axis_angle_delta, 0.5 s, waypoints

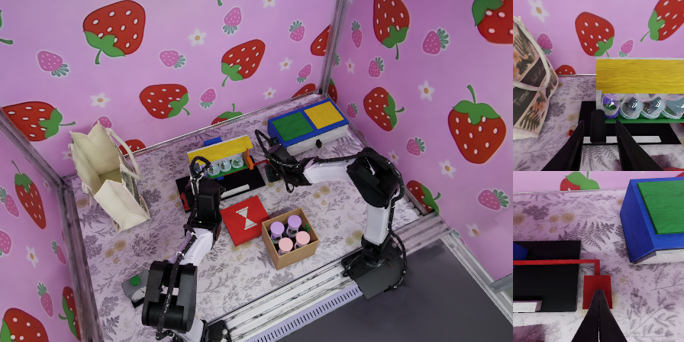R 428 -161 68, 70 -5 -71, -7 -100 0, 0. L 418 122 178, 94 -7 -34, -7 -100 0, 42. Camera -185 196 1096, 50 -24 -83, -43 -90 -1

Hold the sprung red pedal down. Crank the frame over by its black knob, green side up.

right position: 0.1 0.1 -3.5; rotation: 0.68 -0.71 -0.16 0.6
left position: 0.6 0.1 -0.2; rotation: -0.03 -0.06 -1.00 0.1; gripper: 1.1
